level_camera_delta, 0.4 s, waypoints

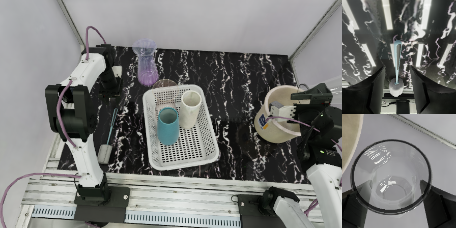R 493 532 341, 29 23 93, -30 -90 32, 75. L -242 727 422, 0 100 0, 100 0 -5, 38. Camera 810, 1 89 45, 100 -2 0

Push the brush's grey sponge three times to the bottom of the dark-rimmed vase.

R494466518505498516461 L500500500500500500501
